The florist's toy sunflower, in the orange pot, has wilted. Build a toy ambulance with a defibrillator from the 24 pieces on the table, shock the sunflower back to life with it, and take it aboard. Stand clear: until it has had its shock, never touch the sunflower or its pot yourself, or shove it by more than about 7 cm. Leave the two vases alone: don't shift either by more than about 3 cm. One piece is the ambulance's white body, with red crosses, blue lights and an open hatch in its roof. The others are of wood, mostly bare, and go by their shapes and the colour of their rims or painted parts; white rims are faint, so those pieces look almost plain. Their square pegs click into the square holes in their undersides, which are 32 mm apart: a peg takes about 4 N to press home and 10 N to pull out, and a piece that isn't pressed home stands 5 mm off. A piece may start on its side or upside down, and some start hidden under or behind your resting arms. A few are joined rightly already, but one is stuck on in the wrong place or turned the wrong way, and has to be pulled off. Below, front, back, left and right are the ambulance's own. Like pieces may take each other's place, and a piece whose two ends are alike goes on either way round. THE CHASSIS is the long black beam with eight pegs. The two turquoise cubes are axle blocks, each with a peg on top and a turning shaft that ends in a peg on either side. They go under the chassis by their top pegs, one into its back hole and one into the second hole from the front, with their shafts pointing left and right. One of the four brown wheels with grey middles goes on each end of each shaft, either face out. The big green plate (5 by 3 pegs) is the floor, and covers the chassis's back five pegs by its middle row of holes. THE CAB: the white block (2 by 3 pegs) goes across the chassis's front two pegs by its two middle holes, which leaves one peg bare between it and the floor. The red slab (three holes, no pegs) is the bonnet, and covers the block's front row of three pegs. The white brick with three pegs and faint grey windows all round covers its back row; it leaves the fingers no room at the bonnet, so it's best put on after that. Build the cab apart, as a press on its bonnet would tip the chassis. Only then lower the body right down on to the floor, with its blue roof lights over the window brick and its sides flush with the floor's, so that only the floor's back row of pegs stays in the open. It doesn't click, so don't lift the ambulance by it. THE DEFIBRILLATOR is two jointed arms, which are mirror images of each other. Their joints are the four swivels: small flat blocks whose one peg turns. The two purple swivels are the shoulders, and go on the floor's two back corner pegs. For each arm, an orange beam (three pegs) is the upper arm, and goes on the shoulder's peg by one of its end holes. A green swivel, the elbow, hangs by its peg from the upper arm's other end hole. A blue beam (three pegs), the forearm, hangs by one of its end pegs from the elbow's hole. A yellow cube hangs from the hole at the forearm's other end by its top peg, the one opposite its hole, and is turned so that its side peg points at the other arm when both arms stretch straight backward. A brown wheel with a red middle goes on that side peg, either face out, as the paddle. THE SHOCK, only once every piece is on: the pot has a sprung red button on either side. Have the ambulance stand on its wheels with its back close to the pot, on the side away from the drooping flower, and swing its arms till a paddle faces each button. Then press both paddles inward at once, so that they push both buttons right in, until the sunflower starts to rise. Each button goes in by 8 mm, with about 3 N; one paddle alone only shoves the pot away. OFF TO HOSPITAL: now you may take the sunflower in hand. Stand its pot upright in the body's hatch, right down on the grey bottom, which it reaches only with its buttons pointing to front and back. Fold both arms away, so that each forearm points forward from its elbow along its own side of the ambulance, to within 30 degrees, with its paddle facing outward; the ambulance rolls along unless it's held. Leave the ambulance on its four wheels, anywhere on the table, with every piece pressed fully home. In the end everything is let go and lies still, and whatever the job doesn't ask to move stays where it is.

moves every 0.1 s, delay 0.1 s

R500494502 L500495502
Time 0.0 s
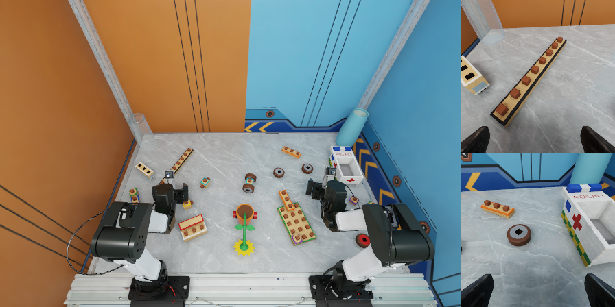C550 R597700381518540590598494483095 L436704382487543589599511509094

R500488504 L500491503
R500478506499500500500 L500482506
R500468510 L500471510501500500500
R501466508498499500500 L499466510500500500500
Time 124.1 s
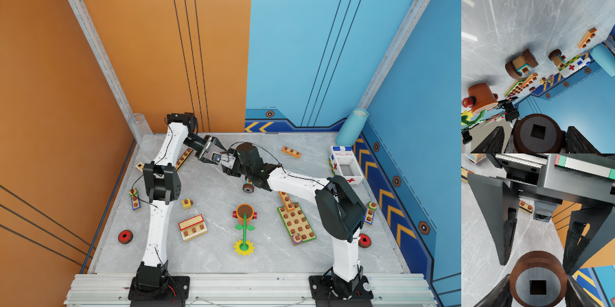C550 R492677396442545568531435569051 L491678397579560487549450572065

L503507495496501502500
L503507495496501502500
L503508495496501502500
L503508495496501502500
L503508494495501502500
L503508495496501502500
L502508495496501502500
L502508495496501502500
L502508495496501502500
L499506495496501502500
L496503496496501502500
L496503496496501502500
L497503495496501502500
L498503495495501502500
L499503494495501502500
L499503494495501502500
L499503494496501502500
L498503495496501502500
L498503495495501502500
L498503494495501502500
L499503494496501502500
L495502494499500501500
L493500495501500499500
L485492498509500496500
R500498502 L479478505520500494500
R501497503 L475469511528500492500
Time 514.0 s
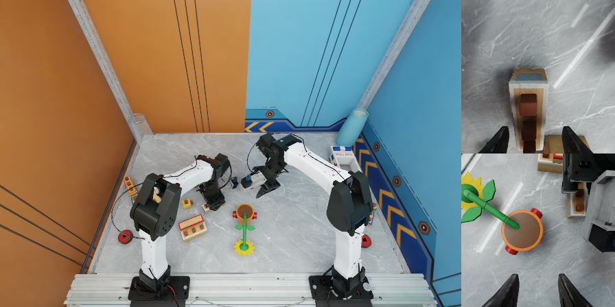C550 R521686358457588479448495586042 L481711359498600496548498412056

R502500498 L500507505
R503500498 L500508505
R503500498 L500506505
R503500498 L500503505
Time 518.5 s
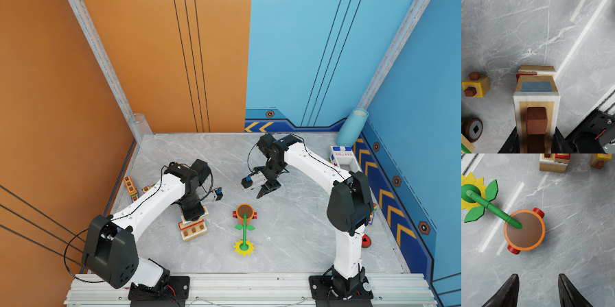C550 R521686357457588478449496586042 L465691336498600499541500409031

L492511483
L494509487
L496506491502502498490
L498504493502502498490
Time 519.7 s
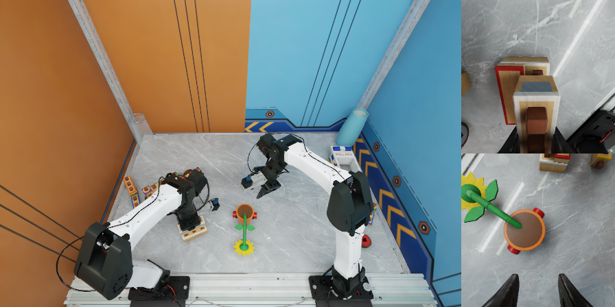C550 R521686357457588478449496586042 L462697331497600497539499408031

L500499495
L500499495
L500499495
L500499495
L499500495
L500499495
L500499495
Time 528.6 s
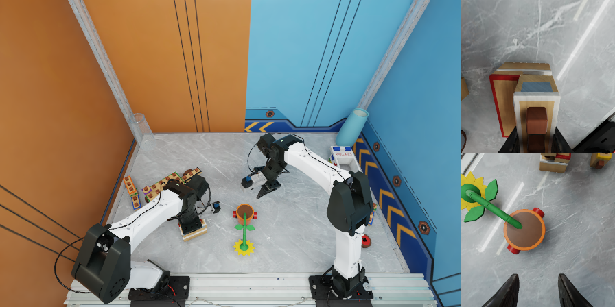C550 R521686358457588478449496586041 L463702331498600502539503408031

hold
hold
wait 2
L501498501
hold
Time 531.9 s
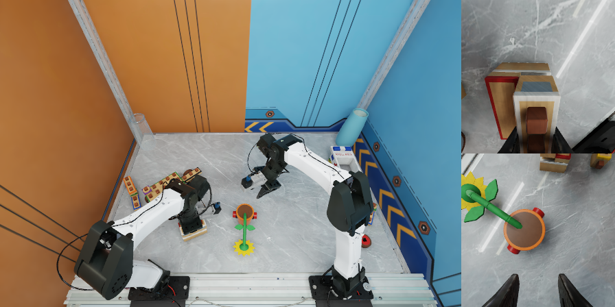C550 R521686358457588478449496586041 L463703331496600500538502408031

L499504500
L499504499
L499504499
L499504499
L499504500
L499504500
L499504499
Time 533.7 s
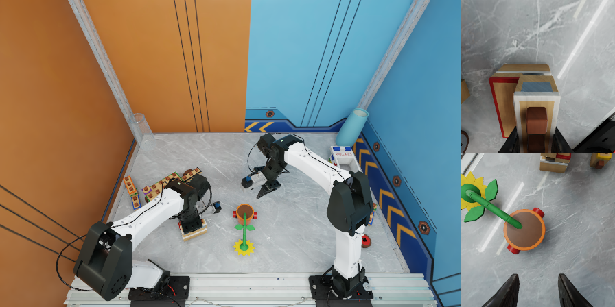C550 R521686358457588478449496586041 L463702332497600502537503407031

hold
hold
hold
hold
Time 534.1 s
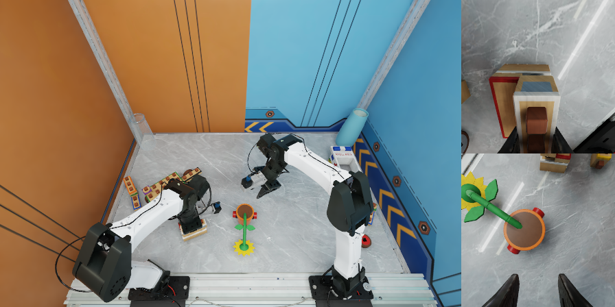C550 R521686358457588478449496586041 L463702331497600502537503407031

hold
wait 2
L498501500
L497501500499499501490
L498500500
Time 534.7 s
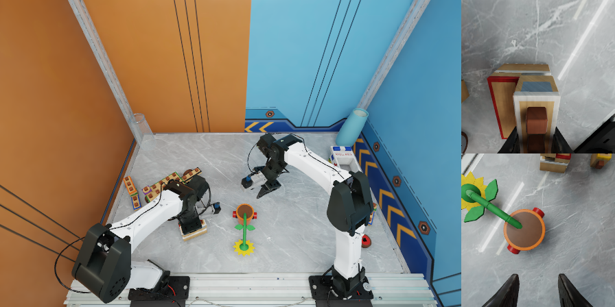C550 R521686358457588478449496586041 L463703331497600502537503407031

hold
hold
hold
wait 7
L501498501
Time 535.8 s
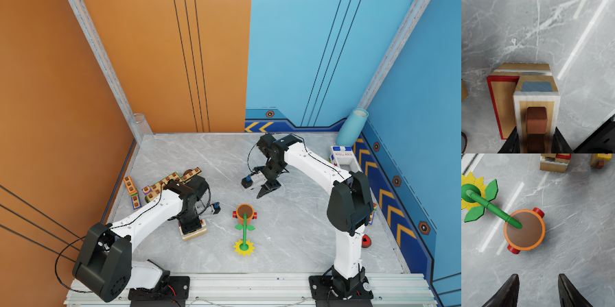C550 R521686358457588478449496586041 L463703331497600502537503407031

L501498501
L501498501
L501500501500500500490
L501501501499500500490
L500502500
L500503500498500500490
L499505499
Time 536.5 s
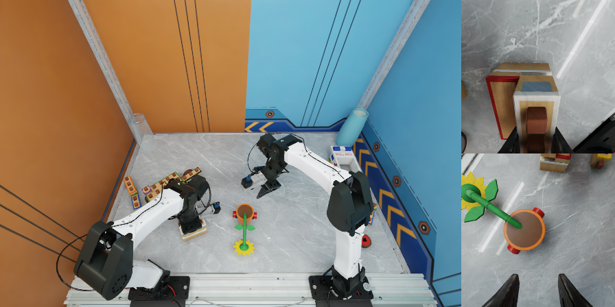C550 R521686358457588478449496586041 L463703331496600500537502407031

L499506499
L498507498498500501490
L498507498
L498507498
L498507498
L499505499
L500503500
L500503500
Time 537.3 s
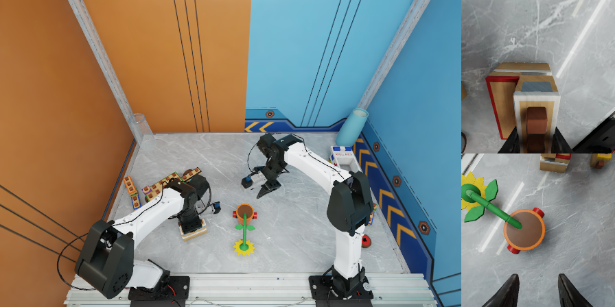C550 R521686358457588478449496586041 L463703331496600499537501407031

L499503500
L499504500
L500504500
L500504500
L499504500
L499503500
L500503500
L500498501502500499490
L501492502505500497490
L500495501504501498490
L499498500504501499490
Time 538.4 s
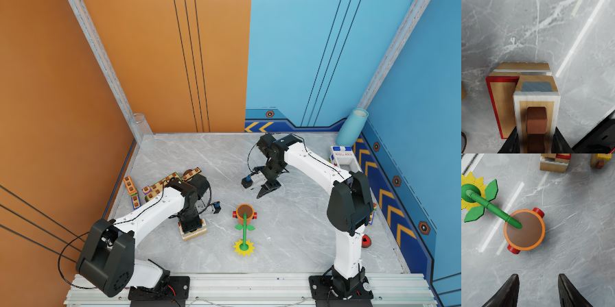C550 R521686358457588478449496586041 L463702332496600500537502407031

L498501499
L498502499
L499502498
L499502497
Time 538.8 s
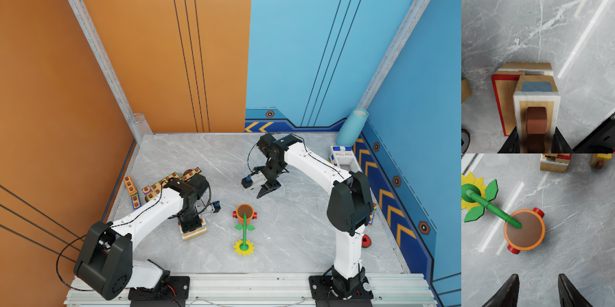C550 R521686358457588478449496586041 L462702332496600502537503407031

L499502497
L499502497
L499502497
L499502497
L499502497
L499502498
L499502498
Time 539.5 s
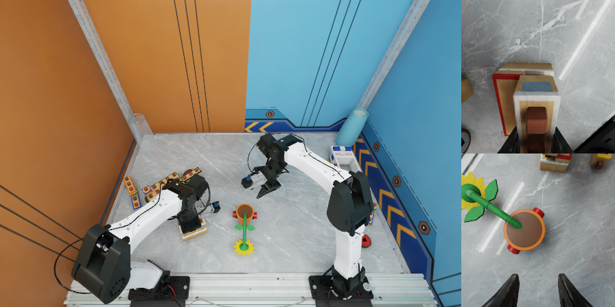C550 R521686358457588478449496586041 L462702332497600504537504407031

L499502498
L499502498
L499502497
L499502497498501500490
L499503497
L499502497
L499503497
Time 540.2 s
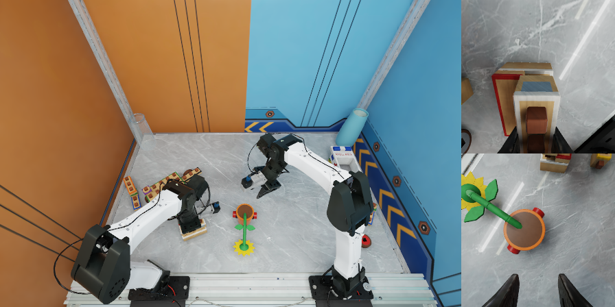C550 R521686358457588478449496586041 L462702332497600504537504407031

L499502497
L499502497
L499502497
L499502497
L499502497
L499502497
L499503497
L499502497
L499503497
L499503497
L499503497
L499503497
L499503497
L499503497
L499503497
L499503497
L499503497
L499503497
L499503497
L499502497498498500490
L498502497498498500490
L498502497498498500490
L499502498
L499502498
L499502498
L499502498
L499502498
L499502498
L499502498
L499502498
L499502498
L499502498
L499502497
L499502497
L499502497
L499503497
L499503497
L499503497
L499503497
L499503497498498501490
L499503497498498500490
L499502497498498500490
L499502497
L499502497
L498502497
L499502497
L499502497
L499502497
L499502497
L499502497
L499502497
L499502497
L499502497
L499502497
L499502497
L500498498499499500490
L500495500500500500490
L501496497499500499490
L502497495498499499490
L502499495
L501501495
L501501495
L501501495
L501501495
L501501495
L501501495
L501501495
L501501496
L501501496
L501501495
L501501495
L501501496
L501501495
L501496495
L502492495
L501489495
L502485495
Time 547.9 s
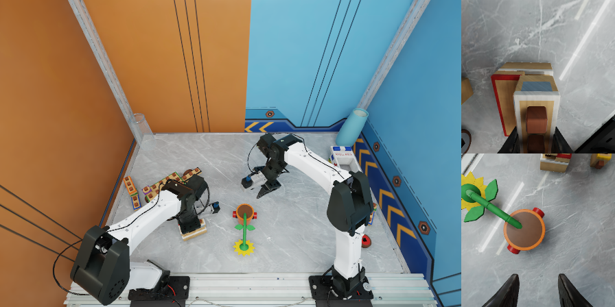C550 R521686358457588478449496586041 L462702331497600503537504407031

L503485500
L506485506503500498490
L507486509505500497490
L507487509505500497490
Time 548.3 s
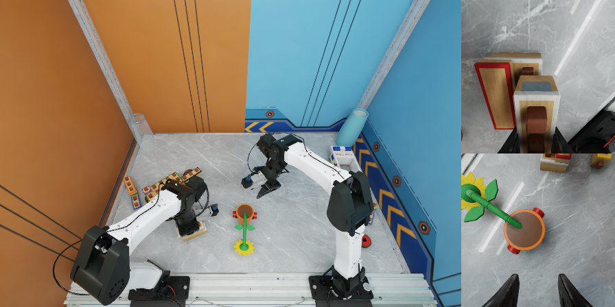C550 R521686358457588478449496586041 L461701328495600498537500407031

L507487510505500497490
L507487510505500497490
L507488510505500497490
L508488510505500497490
L508488510505500497490
L508488510505500497490
L508488510505500497490
L508488510505500497490
L506489509505500497490
L504493506503500498490
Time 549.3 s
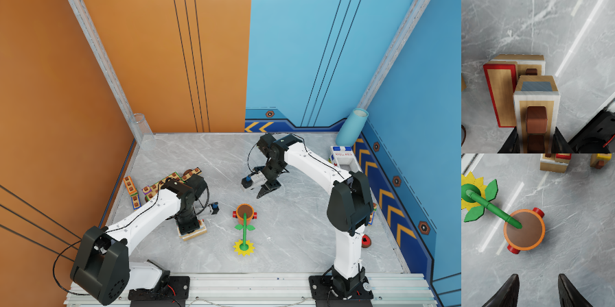C550 R521686358457588478449496586041 L461699330497600500538501407031

L502496502
L502498501
L502499501
L502499502
L502499502
L502499502
L502499502
L502499502
L501499501
hold
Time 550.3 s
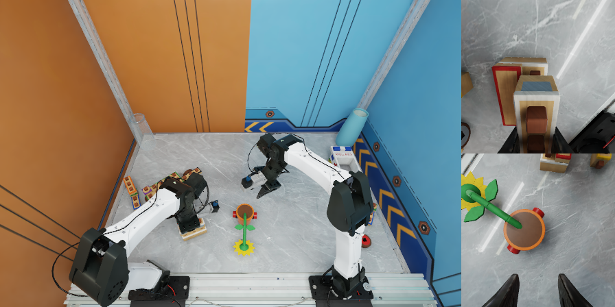C550 R521686358457588478449496586041 L462698330498600502538502407031

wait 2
L501503501
L501506501
L501506500
L500509500
L500512499498501501490
L500515498498501502490
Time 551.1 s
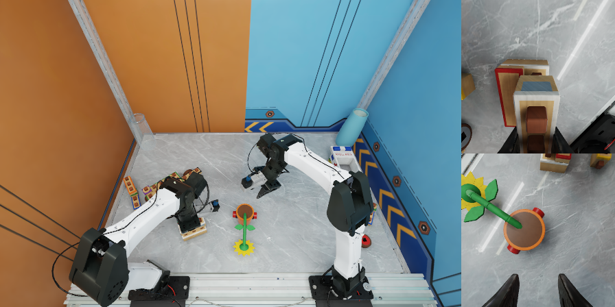C550 R521686358457588478449496586041 L463698331499600503538503408031

L499516497497501502490
L498515496497501502490
L497512496498501502490
L497510496
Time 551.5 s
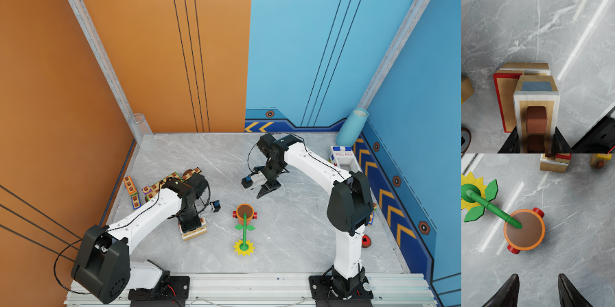C550 R521686358457588478449496586041 L463700332498600502537503407031

L497509495
L497509495
L497509495498501502490
L497509495498500502490
L496508495498500502490
L496508495498500502490
L496508495498500502490
L496508495498500502490
L496509495498500502490
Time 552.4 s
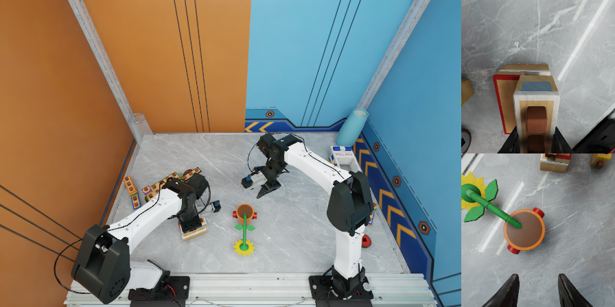C550 R521686358457588478449496586041 L463700332498600503537503407031

L497507496
L498504498
L499503500
L499503500
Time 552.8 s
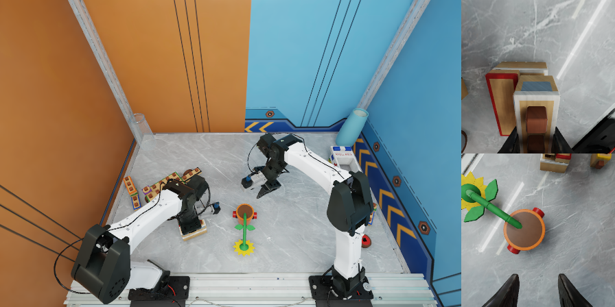C550 R521686358457588478449496586041 L463702331498600501537502407031

L499503500
L498503499
L498503499
L498503499
L498502499
L498502499
L499502499
L499502500
L499502500
L498502500
hold
L498501499
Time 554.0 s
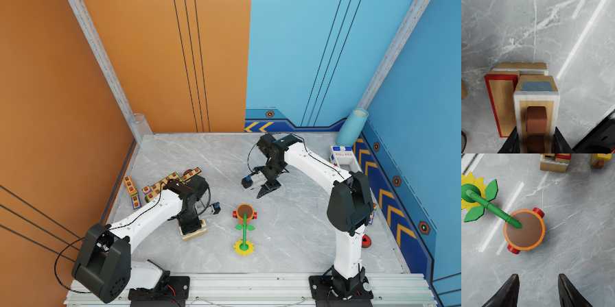C550 R521686358457588478449496586041 L463702331498600501537502407031

L497501501
L497502502
L497502502
L497502501
L497501501
L497501501
L497501501
L497501501
L497501501
L497501501
L497501500
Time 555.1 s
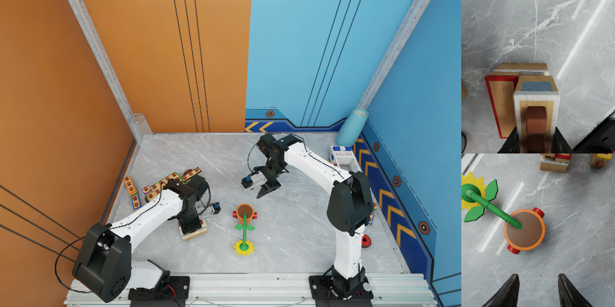C550 R521686358457588478449496586041 L463702331498600501537502407031

L498501500
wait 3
L498500501
L498499501
hold
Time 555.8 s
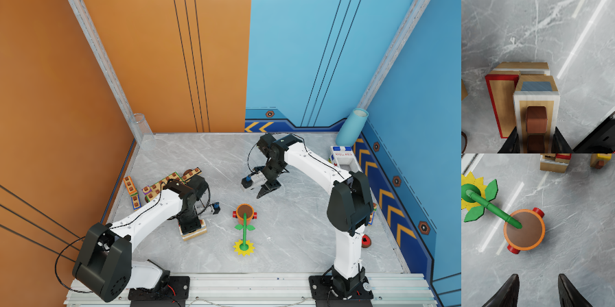C550 R521686358457588478449496586041 L462702331497600501537502407031

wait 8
L501499502
L501499502
L501499502
L501499502
L502499502
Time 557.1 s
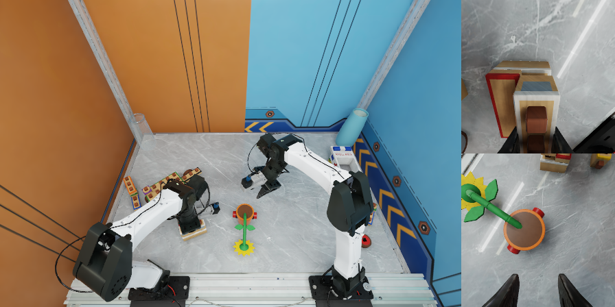C550 R521686358457588478449496586041 L462702331497600501537502407031

L501499502
L501498502
L501498501
L502498501
L502498502
L502498502
L502498502
L502498502
L502498502
L502498502
L502498502
L502499501
L501499501
hold
hold
hold
L501500500
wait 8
L501502500
L501504500
L501505500
L500507500
L500508499
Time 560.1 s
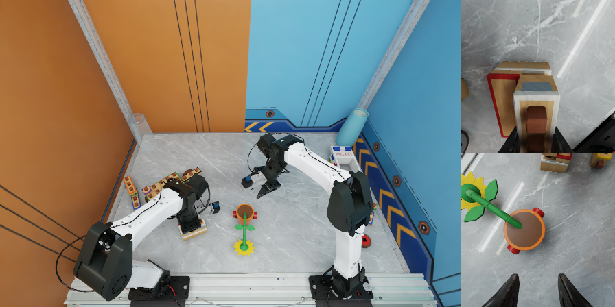C550 R521686358457588478449496586041 L462702332497600501537502407031

L499509498499500500490
L498509496
L497510495
L498509494
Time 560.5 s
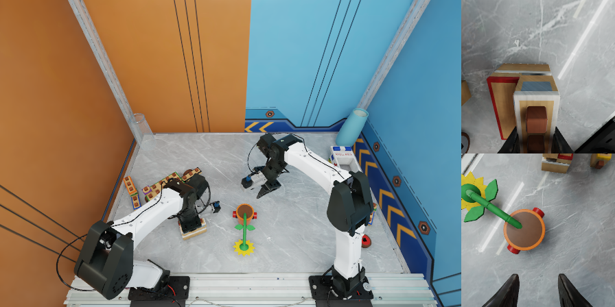C550 R521686358457588478449496586041 L463703332497600502537503407031

L498508494
L498506495
L499504496
L499504496
L499504496
L498504496
L498504496
L498504496
L499504496
L499504496
L499504496
L498504496
L497503496
L496503495
L496503495
L495503494
L494503494
L494503494
L493503493
L493503493
L492504493
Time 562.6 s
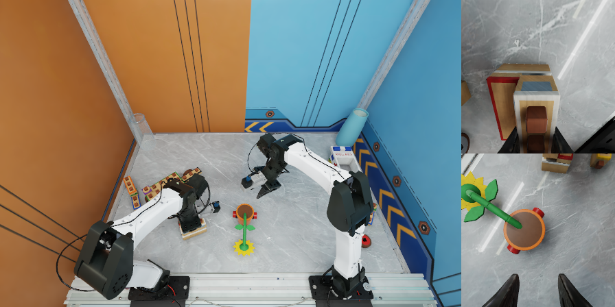C550 R521686358457588478449496586041 L462703332498600501537502407031

L493504493
L493504493
L494504493
L494504493
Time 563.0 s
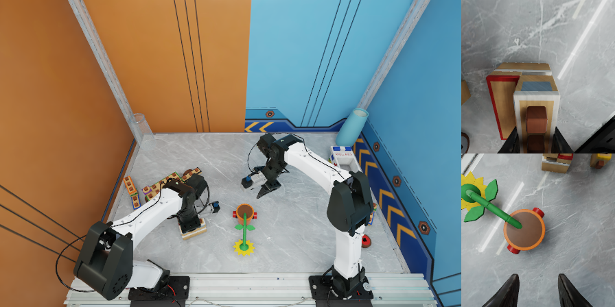C550 R521686358457588478449496586041 L462703332498600501537502407031

L495503494
L495502495
L495502495
L496501496
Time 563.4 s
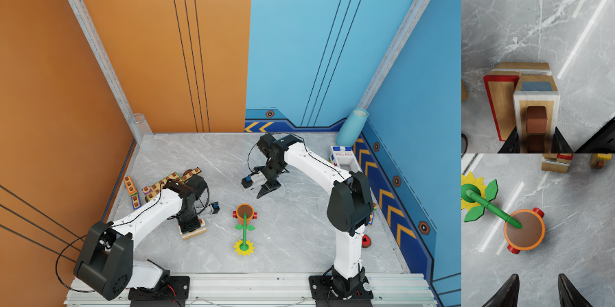C550 R521686358457588478449496586041 L462704332497600501536502407031

L497500496
L496500496
L497500497
L497501497
L497501497
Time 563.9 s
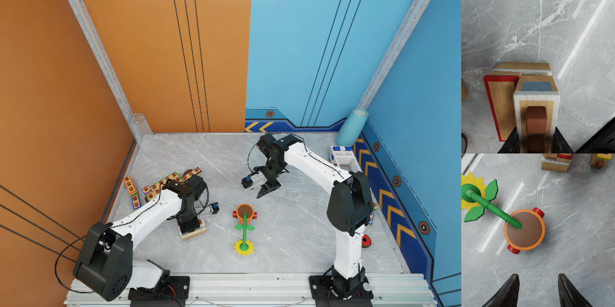C550 R521686358457588478449496586041 L461704332498600501536502407031

L497501497
L497500497
L498500497
L497500497
L497500497
L498500497
L498500497
L498500497
L498500497
L498500497
L498500497
L498500497
L498501498
L498501498
L498501499
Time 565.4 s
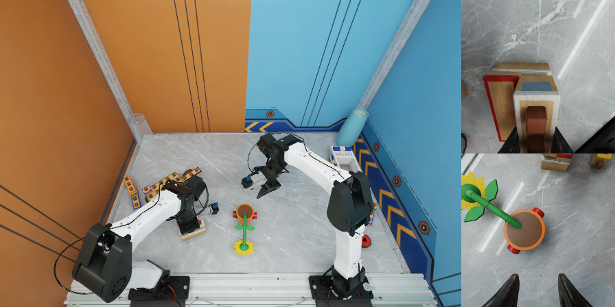C550 R521686358457588478449496586041 L461704331497600501537502407031

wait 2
L497509495498501502490
L496517491496501503490
L494520486493501504490
L491524482490501505490
L491523482490501506490
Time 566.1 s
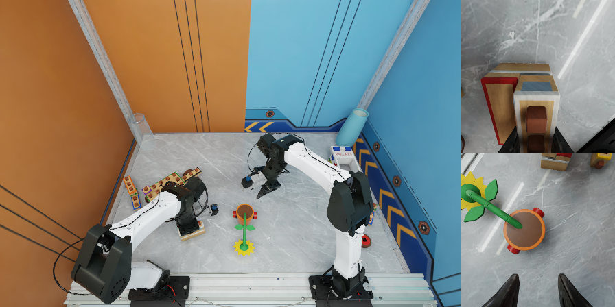C550 R521686358457588478449496586041 L461705331497600501536502407031

L492521482490501506490
L492519482490501506490
L494514488493501504490
L496509493495501503490
L499505498498501502490
L502500503500501501490
L502500503
L501500502
L501500502
L502500502
L502500502
L502500502
L501500503
L501500503
L501500503500501501517
L502500502500501500517
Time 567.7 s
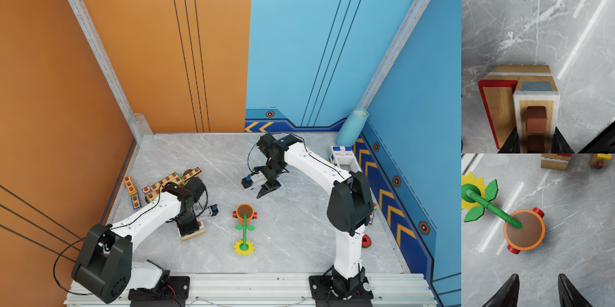C550 R521686358457588478449496586041 L461705331498600501536502407031

L502500502500501500516
L502500503
L503500504
L503500504
L503493503
L503485503
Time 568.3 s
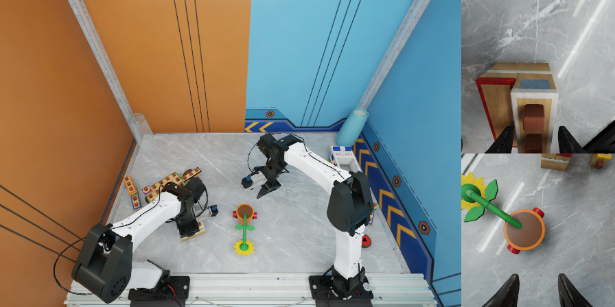C550 R521686358457588478449496586041 L460706330497600501536502407047

L504470502501497499500
L505457503503494499500
L505461502506481499500
L503473498506469500500
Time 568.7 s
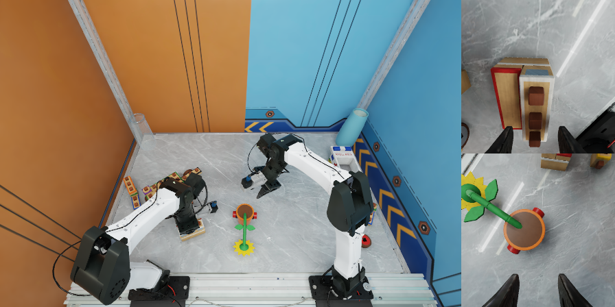C550 R521686358457588478449496586041 L461696331497600503541504409047

L502485495506460501540
L502488497507455501540
L504487501510453499528
L504486503511452498508
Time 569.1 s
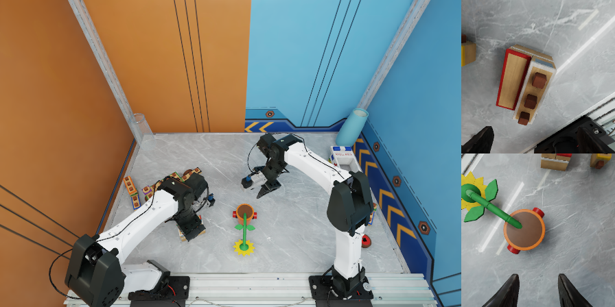C550 R521686358457588478449496586041 L461694328494600504567507426088

L504486504512451497500
L504486505513451496500
L505485505514451495500
L505485505514451494500
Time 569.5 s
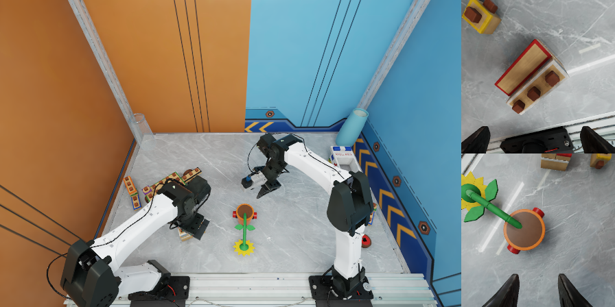C550 R521686358457588478449496586041 L461691327491599509592511463094

L505485505515451493500
L504485506515451492500
L504492508514455492500
L502500510513459492500
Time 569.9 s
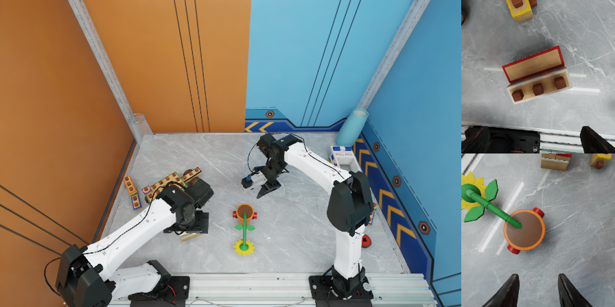C550 R521686358457588478449496586041 L462689326490598515599509507094

L501509511510471494500
L501516511507482496500
L502512510506490498500
L504505510505495498500
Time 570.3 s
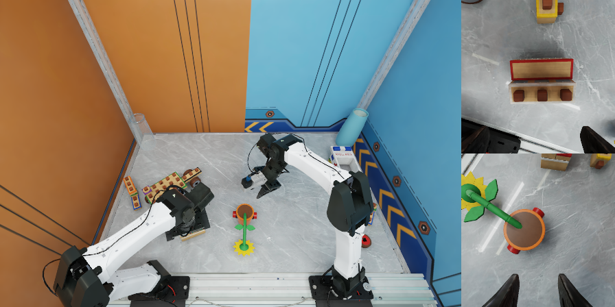C550 R521686358457588478449496586041 L462692327489598518594504534094

L504500510505497498500
L503500508504498499500
L502500507503498500500
L501500506503498500500
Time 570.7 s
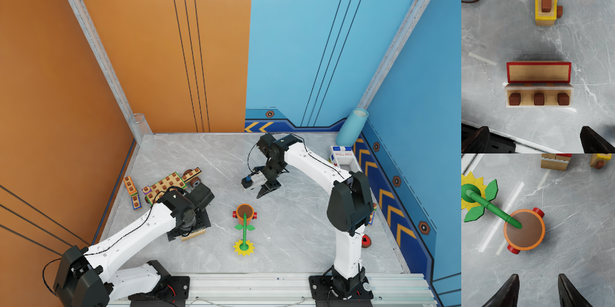C550 R521686358457588478449496586041 L462692328490598520594502535094

L501500506503499500500
L501500506503499500500
L501500506503499500500
L501500506503499500500
L501500505
L501500505
L501500504
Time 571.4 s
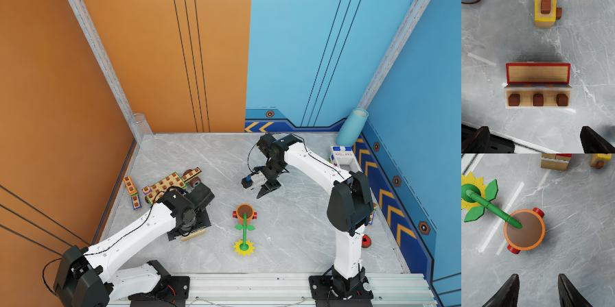C550 R521686358457588478449496586041 L462692328490597521593502535094

L500500504
L500500503
L501501503
L500500502
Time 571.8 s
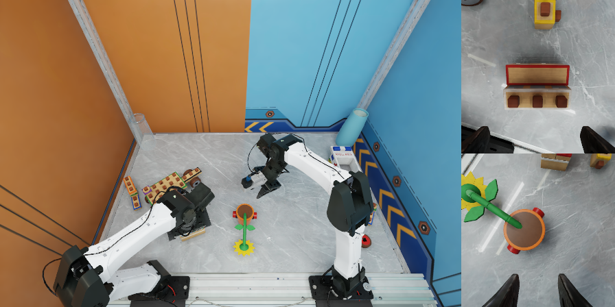C550 R521686358457588478449496586041 L462692329490597521593502536094

L501500502
L500500502
L500500502
L501500502
L501500502
L500500502
L500500502
L501500502
L500508504
L499514505
L499514506
L500513507502500499500
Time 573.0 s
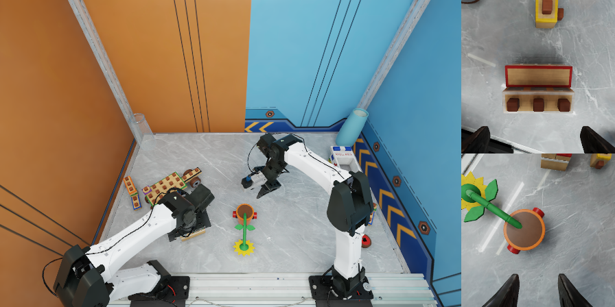C550 R521686358457588478449496586041 L461696328489597521593502537094

L502511508
L501511507
L501509507
L502507507
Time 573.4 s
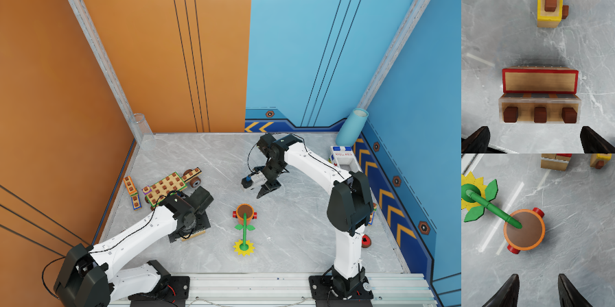C550 R521686358457588478449496586041 L461699329490597522593501537094

L502508507
L501509506
L500509505
L501506504
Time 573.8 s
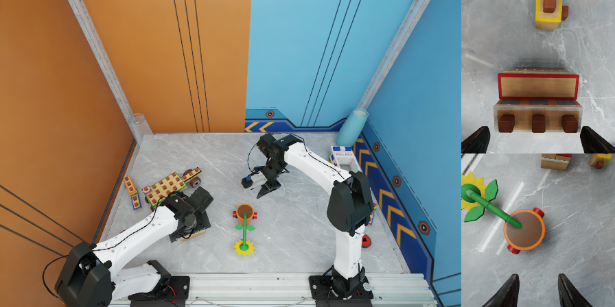C550 R521686358457588478449496586041 L461701330490597523593501537094

L502503504
L502501504
L501501503
L501501503
